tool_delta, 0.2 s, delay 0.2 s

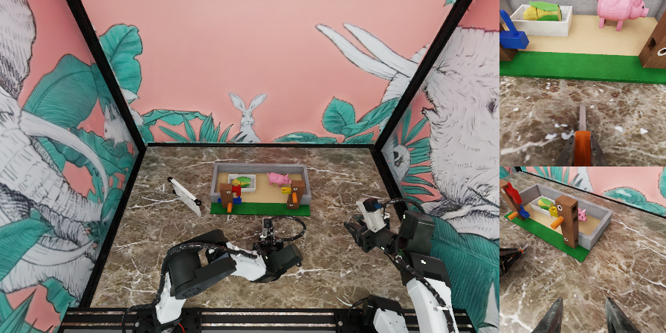R 320 692 349, -45 51 74, 86 0 52, 42. L 64 854 381, -3 50 87, 100 -2 4, 15. Camera 884, 0 77 64, 100 -1 0

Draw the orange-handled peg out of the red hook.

R500500500500500500501 L493500506502501501485
